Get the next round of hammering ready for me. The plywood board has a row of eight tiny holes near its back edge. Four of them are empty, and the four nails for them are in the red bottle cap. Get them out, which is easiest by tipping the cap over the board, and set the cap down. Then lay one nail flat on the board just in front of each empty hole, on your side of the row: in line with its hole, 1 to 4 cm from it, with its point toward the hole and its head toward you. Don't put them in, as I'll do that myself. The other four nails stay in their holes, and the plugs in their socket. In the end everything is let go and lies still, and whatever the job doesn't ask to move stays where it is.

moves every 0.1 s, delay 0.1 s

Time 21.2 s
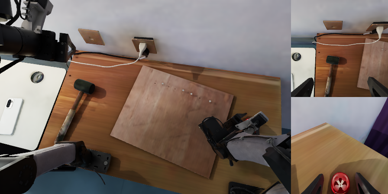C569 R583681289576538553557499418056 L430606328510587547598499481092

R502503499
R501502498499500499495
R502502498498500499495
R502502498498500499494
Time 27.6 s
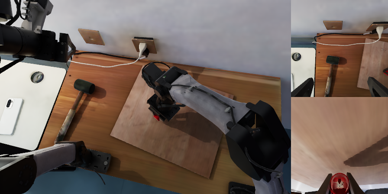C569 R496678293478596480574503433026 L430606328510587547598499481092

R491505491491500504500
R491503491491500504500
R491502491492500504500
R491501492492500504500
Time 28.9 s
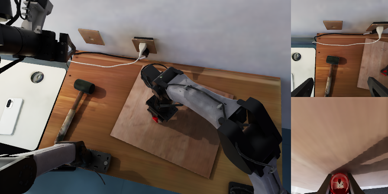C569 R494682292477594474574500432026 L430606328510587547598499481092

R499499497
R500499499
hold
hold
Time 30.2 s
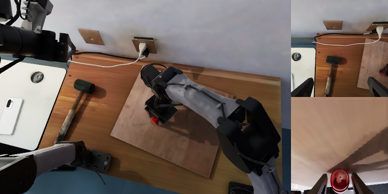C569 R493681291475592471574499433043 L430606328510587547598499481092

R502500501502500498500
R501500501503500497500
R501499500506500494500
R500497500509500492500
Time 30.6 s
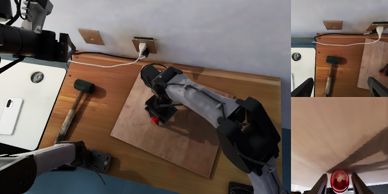C569 R494681291477593473574499433043 L430606328510587547598499481092

R499495499513500489500
R499492499517500486500
R499490499520500484500
R499489501521501483500
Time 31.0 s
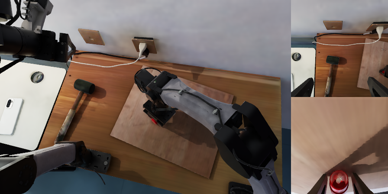C569 R493682290490598484575497434043 L430606328510587547598499481092

R501487503522502483500
R502486505523503483500
R503485507524503483500
R503484509524503483500
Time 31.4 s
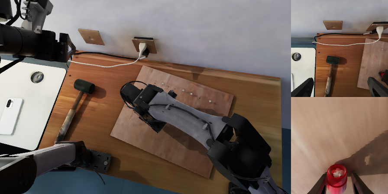C569 R493682289507600502576496435043 L430606328510587547598499481092

R504486510522503485500
R505489509519503485500
R508495508515503488500
R508498506511503490500
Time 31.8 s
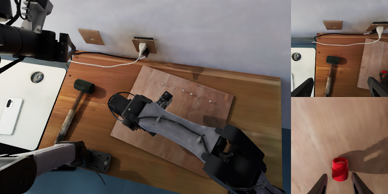C569 R492678290518596519575499434043 L430606328510587547598499481092

R507498505508502493500
R505499504506502494500
R503499503504501496500
R502499502504501497500
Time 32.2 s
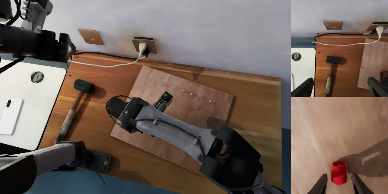C569 R493678291523595523574499433043 L430606328510587547598499481092

R501499502503500497500
R501499501503500498500
hold
hold
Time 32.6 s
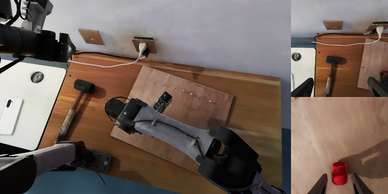C569 R493678291524594525574499433043 L430606328510587547598499481092

hold
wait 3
R500505499499500499500
R500509499
R500513499498500498500
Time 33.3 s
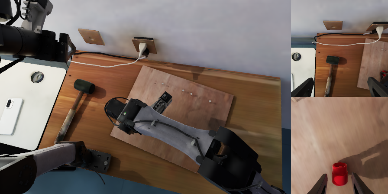C569 R493678291525593526574499433043 L430606328510587547598499481092

R499514499498500497500
R498514499498499498500
R497510499
R496505500
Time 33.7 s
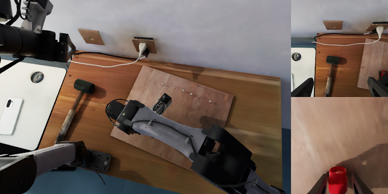C569 R494682291528593524574495433043 L430606328510587547598499481092

R497505500
R497505500499500500495
R497505500499500500495
R497505500499500500494
R497505499499500500494
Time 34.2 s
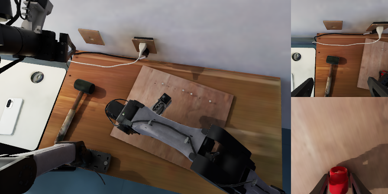C569 R494682291528593525574496433038 L430606328510587547598499481092

R498505499499500500494
R499505498499500500494
R500504497498500500494
R500504497498500500494
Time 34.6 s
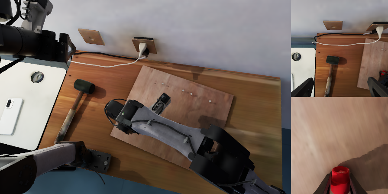C569 R493682291528593526574496433028 L430606328510587547598499481092

R500504497498500500494
R500504497498500500495
R500504497498500500495
R500501497497500501507
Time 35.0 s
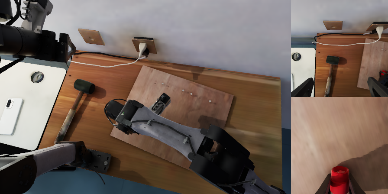C569 R493682292528593526574496433027 L430606328510587547598499481092

R500498497496500503500
R500490497494500506500
R500482497492500510500
R499477496489500514500
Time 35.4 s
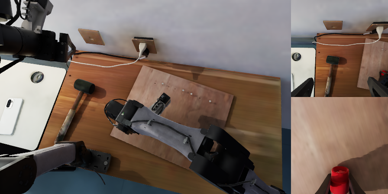C569 R493682292527593525574496433027 L430606328510587547598499481092

R498472495486500517500
R498472494485500518500
R497472495485499519500
R497472495484499521500
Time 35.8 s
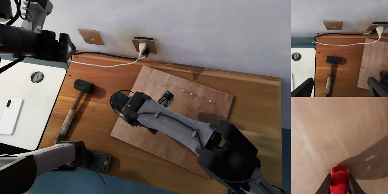C569 R493681291518598511573494432027 L430606328510587547598499481092

R496472497484499523500
R495472497483499525500
R494472498483499526500
R496471496483499526500
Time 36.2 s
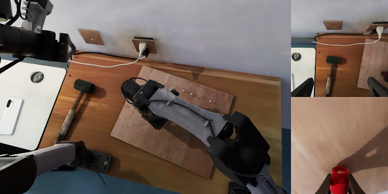C569 R494680290502600492572493431027 L430606328510587547598499481092

R497470495483499526500
R503467491483499526500
R507464489484500526500
R514460486484502526500
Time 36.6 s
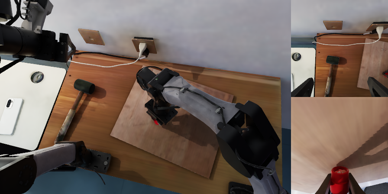C569 R497679288481593469572491431027 L430606328510587547598499481092

R518456487485503527500
R520452488487505528500
R521450488488505528500
R522450487488505529500
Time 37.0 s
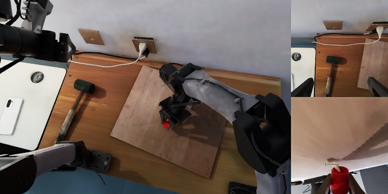C569 R504676284464582455568490428027 L430606328510587547598499481092

R522451486489505529500
R523453486489505528500
R523453486491505526500
R523456489496504521500
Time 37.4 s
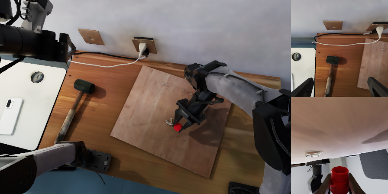C569 R514671280446564445565490424027 L430606328510587547598499481092

R524459490500504516500
R524464494507502507500
R525469498511501500500
R526476501516499493500
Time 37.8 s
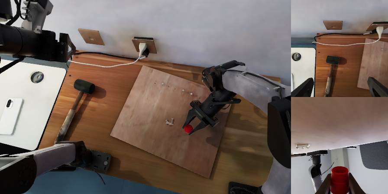C569 R522665278437556446562494422027 L430606328510587547598499481092

R530483502519498486500
R533489504520497482500
R534493508522498480500
R535496511523499479500
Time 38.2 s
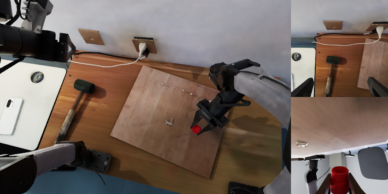C569 R529664278449571452565495424027 L430606328510587547598499481092

R536497512524500478500
R536496514525500478500
R536496516526500478500
R535496517527499478500
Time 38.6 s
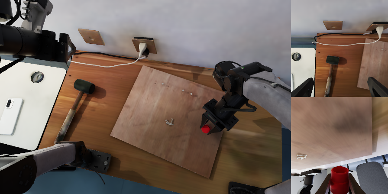C569 R538666278466587463566494425027 L430606328510587547598499481092

R536496518527499478500
R534495518527499478500
R534494519528499478500
R534494520529499478500
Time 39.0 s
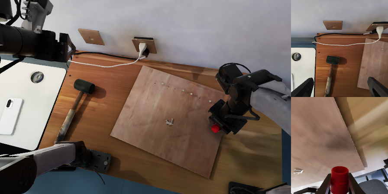C569 R547668279486596478566493426027 L430606328510587547598499481092

R533492522529499478500
R525490522525500484500
R523489523524500486500
R521488522523500487500
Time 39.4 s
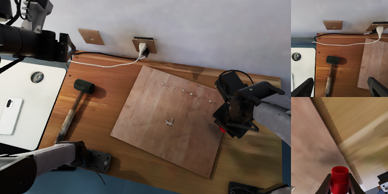C569 R554671280503600492567492427027 L430606328510587547598499481092

R520487520522500488500
R516486519520500491500
R515485519520500492500
R514485519519500493500
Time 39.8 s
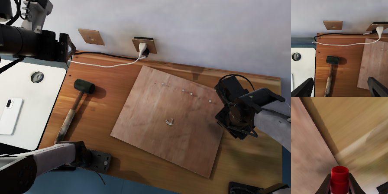C569 R559672281513599500568491427027 L430606328510587547598499481092

R513485518519500492500
R512484519519500493500
R511484518518500494500
R510483518518501495500
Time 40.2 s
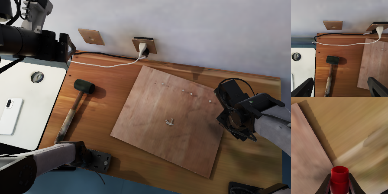C569 R561672282519598506568491428027 L430606328510587547598499481092

R508483517516501496500
R506483516515501498500
R504483516514501499500
R504483515513501499500
